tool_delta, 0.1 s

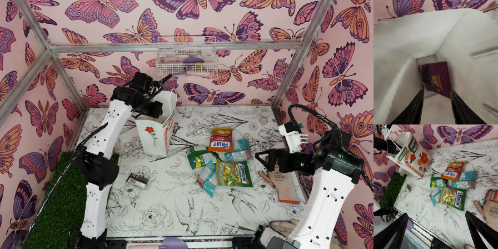R 267 584 340, -53 62 58, 85 42 32, 94. L -139 664 608, 27 84 46, 92 -9 -38, 45. Camera 898, 0 78 63, 100 0 0

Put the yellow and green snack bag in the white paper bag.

R500500500500500500500 L521513433508518501501
